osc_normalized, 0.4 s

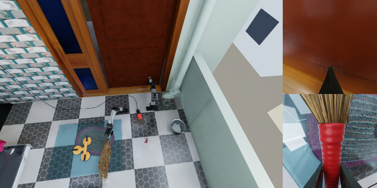R 424 -441 105, 13 -23 -96, -17 -96 21, 37. L -415 228 270, -95 -31 -10, -31 95 -1, 0. Camera 1100 -102 2051, -57 8 -82, 11 99 3

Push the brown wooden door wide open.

[-0.138, 0.282, 0.188, 0.016, -0.033, 0.191, 1.00, 0.000, 0.000, 0.000, 0.000, 0.000, 0.000, 1.00]
